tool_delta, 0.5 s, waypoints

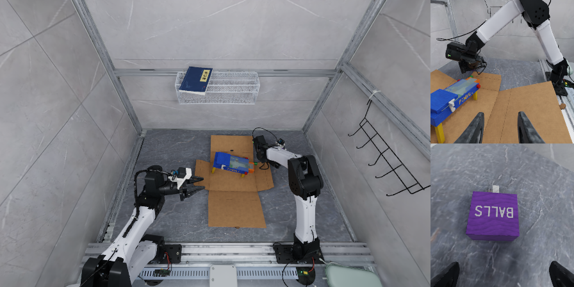R 363 845 595, 64 66 40, 60 -11 -79, 92. L -52 650 329, 98 8 18, 19 -2 -98, 35. Camera 889, 1 77 64, 100 -1 0

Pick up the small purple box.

R522490498504506509501 L500500501499500500499
